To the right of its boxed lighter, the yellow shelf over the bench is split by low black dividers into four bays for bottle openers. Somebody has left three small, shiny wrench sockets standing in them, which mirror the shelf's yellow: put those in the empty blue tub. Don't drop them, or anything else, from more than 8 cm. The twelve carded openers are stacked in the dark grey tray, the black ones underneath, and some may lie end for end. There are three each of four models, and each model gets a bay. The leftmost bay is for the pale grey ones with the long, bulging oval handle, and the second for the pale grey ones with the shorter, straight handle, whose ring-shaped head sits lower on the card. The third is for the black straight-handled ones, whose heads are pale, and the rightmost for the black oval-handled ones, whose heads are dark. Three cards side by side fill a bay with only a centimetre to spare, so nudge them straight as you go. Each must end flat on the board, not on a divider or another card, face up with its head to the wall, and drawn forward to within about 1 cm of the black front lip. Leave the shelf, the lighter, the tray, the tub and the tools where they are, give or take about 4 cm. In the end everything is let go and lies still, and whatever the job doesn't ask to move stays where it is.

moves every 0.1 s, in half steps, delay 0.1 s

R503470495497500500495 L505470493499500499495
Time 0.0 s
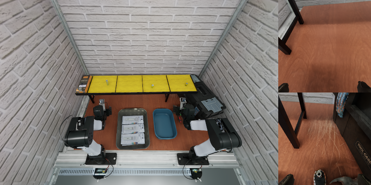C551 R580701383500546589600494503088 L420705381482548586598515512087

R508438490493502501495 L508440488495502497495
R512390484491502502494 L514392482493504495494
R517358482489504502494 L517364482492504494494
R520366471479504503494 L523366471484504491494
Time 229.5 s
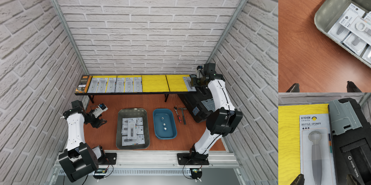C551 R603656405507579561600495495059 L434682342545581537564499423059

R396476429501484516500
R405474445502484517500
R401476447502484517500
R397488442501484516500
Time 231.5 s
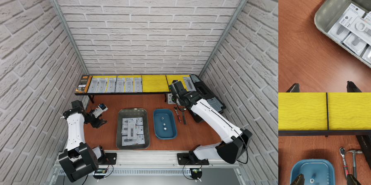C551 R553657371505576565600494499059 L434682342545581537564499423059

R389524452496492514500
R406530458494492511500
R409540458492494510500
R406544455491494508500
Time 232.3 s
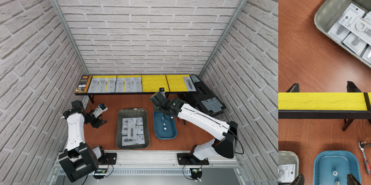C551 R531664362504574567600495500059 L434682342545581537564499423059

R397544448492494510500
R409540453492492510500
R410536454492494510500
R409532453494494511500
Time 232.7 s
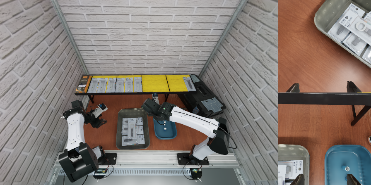C551 R521670357504574567600494500059 L434682342545581537564499423059

R398540446494494511500
R412538450491492511500
R414540449490494509500
R412538447491494508500
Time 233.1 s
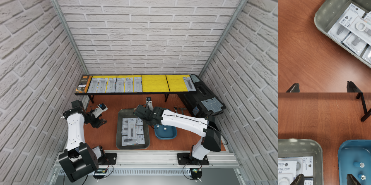C551 R512675353503573568600495501059 L434682342545581537564499423059

R398544441491494508500
R417542440490492507500
R421544442488494505500
R421542442491496505500
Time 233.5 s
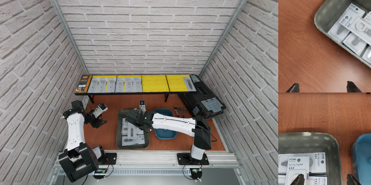C551 R501681349502572569600496501059 L434682342545581537564499423059

R407548436490494504500
R424548436489492502500
R442560442487494501500
R457564450489494499500
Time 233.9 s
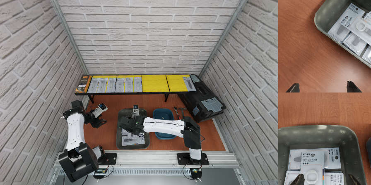C551 R490686345501572570600498501059 L434682342545581537564499423059

R457566452489494499500
R456564451487492501500
R459558451489492502500
R467550454489492502500
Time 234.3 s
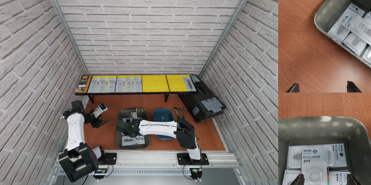C551 R487693344502571570600497500059 L434682342545581537564499423059

R473548457487492501500
R481548458487492498500
R485552457486492496500
R488554457488492495500
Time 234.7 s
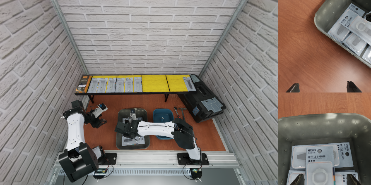C551 R485695344500571570600500499059 L434682342545581537564499423059

R488554457488492495500
R488552457488490495500
R487546455486490496500
R485538457486490496500
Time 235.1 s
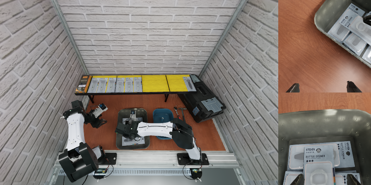C551 R486698344501571571600500499059 L434682342545581537564499423059

R485534457486490496500
R487534455486490494500
R487534455486490494500
R487534455486490494500
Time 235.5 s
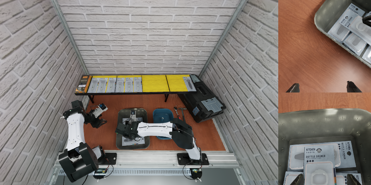C551 R485699344500571571600500500059 L434682342545581537564499423059

R491530460486492494500
R494520473487494498500
R498510486492498500500
R497502494
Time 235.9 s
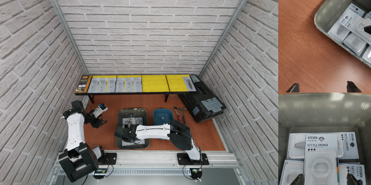C551 R484703339499574567600498503059 L434682342545581537564499423059

R499500499
hold
R499496501
R497496503
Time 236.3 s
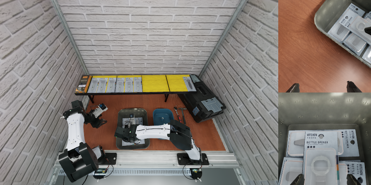C551 R484703338499575566600498503059 L434682342545581537564499423059

R497496503
R497496503
R499496501
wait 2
R496502498
R493506495
R489510494
R489512491
R493508493
R497504494
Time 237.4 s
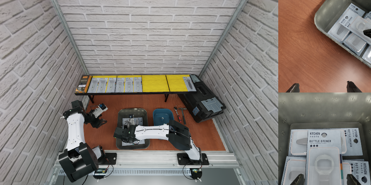C551 R483704337499575566600498503059 L434682342545581537564499423059

hold
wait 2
R501502499
R504504499
R506510500
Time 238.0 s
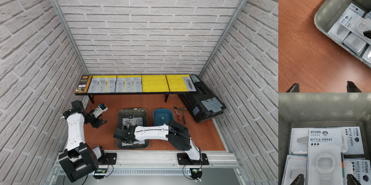C551 R482704337499575566600499503059 L434682342545581537564499423059

R504516502
R504522502
R506528500
R508526500
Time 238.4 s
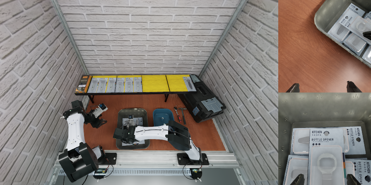C551 R482705337498575566600499503059 L434682342545581537564499423059

R507526502
R506526500
R504524502
R507522502
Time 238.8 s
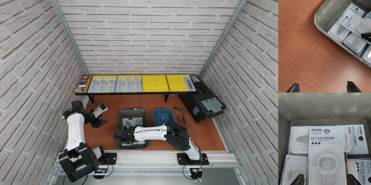C551 R482707337498575566600499503059 L434682342545581537564499423059

R508516500
R508514500
R508514500
R508514500
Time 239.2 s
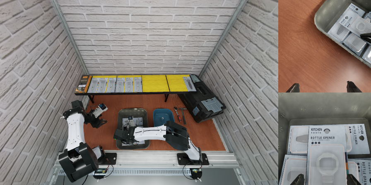C551 R482708337499575566600499503059 L434682342545581537564499423059

R506510500
R504504502
hold
hold
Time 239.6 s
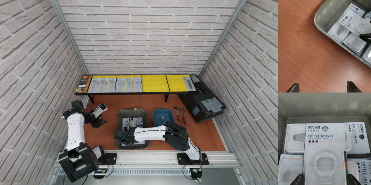C551 R482710337499575566600499503059 L434682342545581537564499423059

hold
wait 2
R501498501499498499495
R501498501499498499495
R500498500500500500494
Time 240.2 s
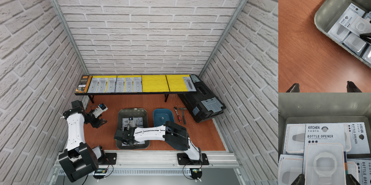C551 R482710337499575566600498503057 L434682342545581537564499423059

R500498500500500500494
R500498500500500500494
R500498500500500500494
R500498500500500500494
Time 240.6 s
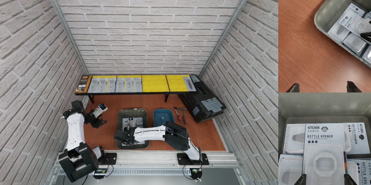C551 R482710337499575567600498503050 L434682342545581537564499423059

R500498500500500500494
R500498500500500500507
hold
hold
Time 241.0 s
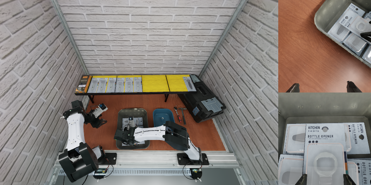C551 R482710337499575567600498503049 L434682342545581537564499423059

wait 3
R496470501
R491440502
R496410504
R498392504
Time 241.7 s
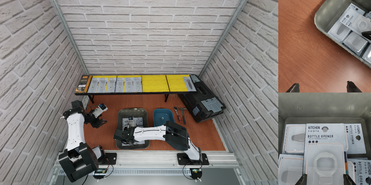C551 R482706337501575566600496503049 L434682342545581537564499423059

R510384505
R510406505
R523414514
R538422522
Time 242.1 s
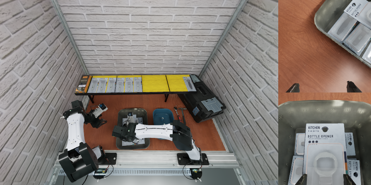C551 R483693337500575566600497504049 L434682342545581537564499423059

R548416529
R541430525
R543434524
R545440524
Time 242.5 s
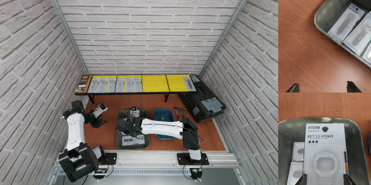C551 R490682342500574567600498503049 L434682342545581537564499423059

R554436527
R541444522
R541440522497498505500 L516502499500506497500
R543440521496496504500 L530504497502512496500
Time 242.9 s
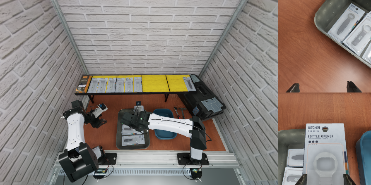C551 R497674346501574568600496502049 L434682342545581537564499423059

R550434525496496504500 L543506494502518493500
R539442519497498505500 L537502496502516493500
R537438520498498507500 L547500498503518492500
R537432520498496507500 L560500498505524490500
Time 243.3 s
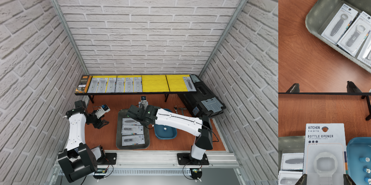C551 R506667350503575567600495502049 L439683341549581532558497419059

R542422526500496508500 L575504494505530488500
R533428522499498511500 L557502497506522489500
R534428526499496511500 L555500499506520489500
R537432529500496508500 L561500499508522488500
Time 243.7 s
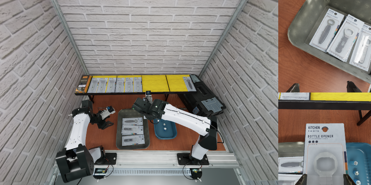C551 R512659354503575566600495501049 L448684340556579526546496411059

R544430533500494508500 L574500495506526486500
R534438529501496510500 L557498497505520488500
R532446536502494511500 L557498500505518488500
R531456547501494510500 L562500501505522488500
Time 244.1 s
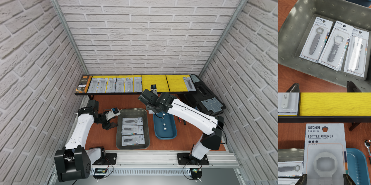C551 R520653360504575566600494501049 L456685339562576520535496406059

R537460559501494510500 L577504496504528486500
R523460549504494513500 L557502500502520487500
R514466555505492514500 L555502502502518487500
R509474561506490516500 L561502499504520486500
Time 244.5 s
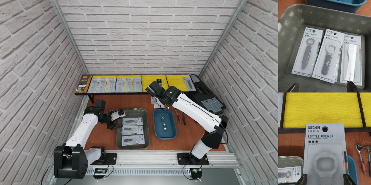C551 R529652368507577563600491500049 L466686338567573513522497403059

R513476577508490517500 L575504494502528485500
R506476567509494516500 L557504497502520487500
R501482569509492516500 L552508501502520487500
R497490575508490515500 L552512501504522486500
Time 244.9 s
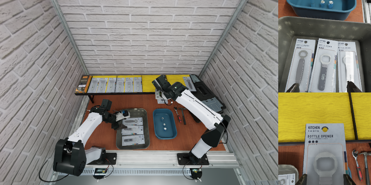C551 R535651377506577563600493499049 L475687337571570505510497401059

R504496591508490515500 L561518496502528485500
R500492578509494513500 L548512497504522486500
R497492578509492513500 L535528500506514489500
R496490582511490515500 L528548502506508492500
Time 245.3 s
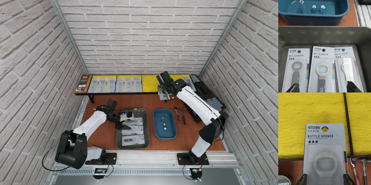C551 R540654386506578562600493499049 L481691336574567498500496400059

R499494595511490515500 L527570500503506495500
R500492581512494513500 L522552504503504495500
R494496578512492513500 L518534511506502495500
R488494573512492513500 L515520516507500493500
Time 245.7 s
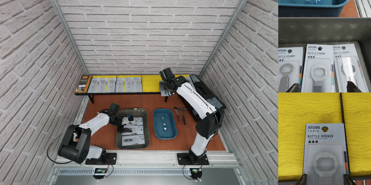C551 R545658396506579561600493499049 L483700334574567495498495400059

R486494574513492515500 L512520511506502495500
R490494573512494513500 L511522503
R491492562514494512500 L510518502
R486482550514494512500 L510512502
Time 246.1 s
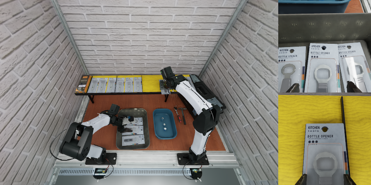C551 R546661403504579561600494500050 L483704336575566497498498400059

R483480544514492512500 L510506499
R483480544514494512500 L510502499
R485482546514494512500 L509502498
R486484545514496512500 L507502496
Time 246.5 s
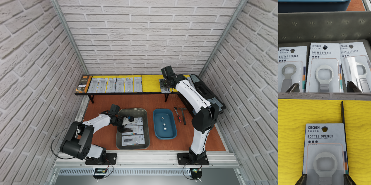C551 R547662406504579561600494502050 L483705336575566498498499400059

R486484545512496513500 L507502496
R486482545514496512500 L506502495
R486482542514496512500 L504500496
R485482535512496511500 L503500497
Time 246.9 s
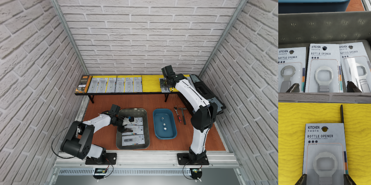C551 R547663409503579562600495501050 L484705336576565497497499400059

R483480532511496512500
R483480529511496512500
R483480526511496512500
R485482525511496512500
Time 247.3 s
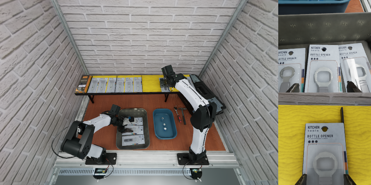C551 R547663410503578562600495502050 L484705336576565497497499400059

R485482525511496512500
R487482522511496509500
R489486518508498506500
R491490511505498503500
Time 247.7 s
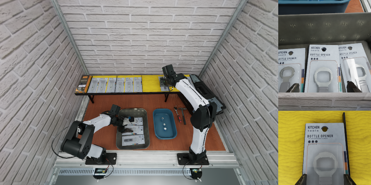C551 R546662412499576565600499503050 L484705336576565497497499400059

R495494507
R499500501
hold
hold
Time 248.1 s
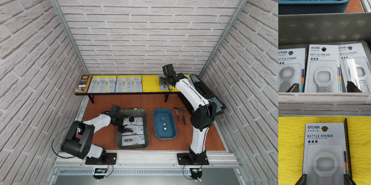C551 R545661413498575566600500503050 L484705336576565496497498400059

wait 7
L504506499
L509510495
R501518499 L507516496
R501530501497502500500 L504516502
R501540501 L502512509
R501530501 L501506510
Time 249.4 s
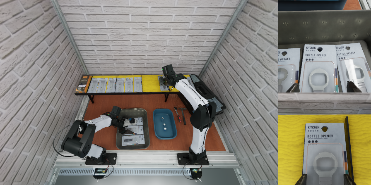C551 R545664413498576565600499503050 L485708334576565495496497400059

R500518503 L502508509
R501506504 L501514507
R505504503 L500518506
R508504500 L500518508
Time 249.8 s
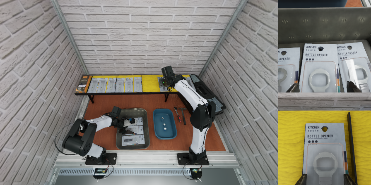C551 R545665413498576565600499503050 L486710334576565495496497400059

R508506500 L501512510
R511504498 L501512510
R511504498 L501516510
R511502498 L500516508
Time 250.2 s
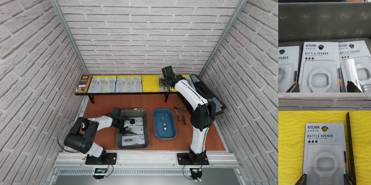C551 R546666414499576565600499503050 L486712335576564495496497400059

R509500498 L498510507
R507498496 L500502508
R504498496 L500500508
R504498496 L498500507
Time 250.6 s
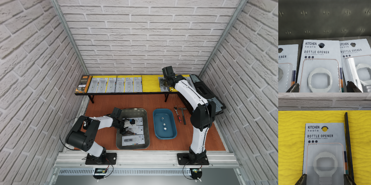C551 R546666414499576565600499503050 L486713335576564495496497400059

R506498495 L498500507
R505498493 L500500506
R505498493 L498502504
R505498493 L498502504
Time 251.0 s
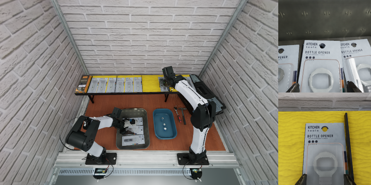C551 R547666414498576566600500503050 L486713335577564496496498400059

R505498493
R503498495
R503498495
R503498495
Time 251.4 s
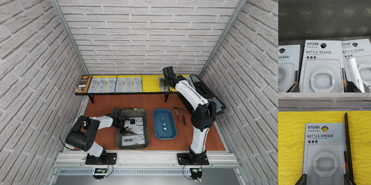C551 R547666414498576566600500503050 L486713335576565496496499400059

R503498495
R503498495500502500514 L500500500500500500495
R503498495500502500510 L500500500500502500495
R501498499501502499505 L500500500500502500494
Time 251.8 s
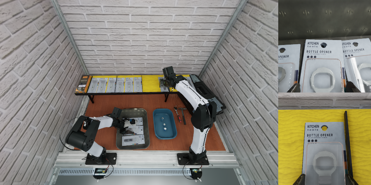C551 R546666413497576565600501504061 L486713335576565497497499400055

R504500502 L500500500500502500494
R503502506 L500498500500500500494
R503502506 L500498500500500500494
R503502506 L500498500500500500495
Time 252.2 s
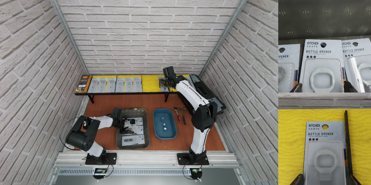C551 R547666413497576565600501504060 L486713335576565496497498400051

R501502504 L500498500500500500495
R503502506 L500498500500500500507
R501502504
R501502504
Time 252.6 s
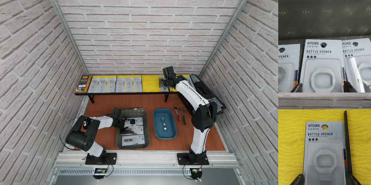C551 R547666413498576565600500503060 L486713335576565496497498400050

R501502504
R501472499 L501476504
R502444493 L502452509
R503436465 L504436510
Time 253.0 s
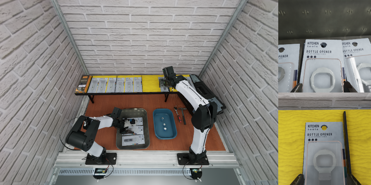C551 R548662413501575566600498501060 L486712335575565495497497400050

R501450438 L505428509
R499472409493494504500 L501436501
R493474420494492505500 L502454496
R484464420498490507500 L502448496
